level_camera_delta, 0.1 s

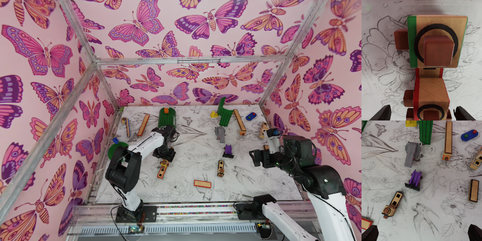R 347 599 300, -11 72 69, 99 0 16, 94. L -104 835 377, -2 100 -3, 94 1 -34, 70. Camera 888, -1 78 62, 100 1 0

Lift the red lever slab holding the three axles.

R500500500500500500500 L503507506503500498499
